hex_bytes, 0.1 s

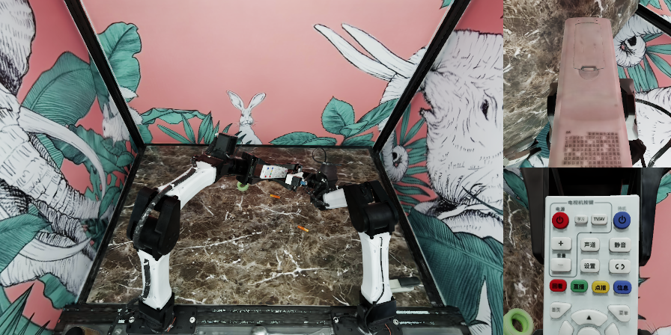R 98 727 584, -97 -6 24, 21 -72 66, 48. L 54 690 558, 85 48 22, 26 -74 62, 48. Camera 889, 1 77 64, 100 -1 0

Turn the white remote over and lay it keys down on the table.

7FD8067FE800800800A33800800800800800800A31
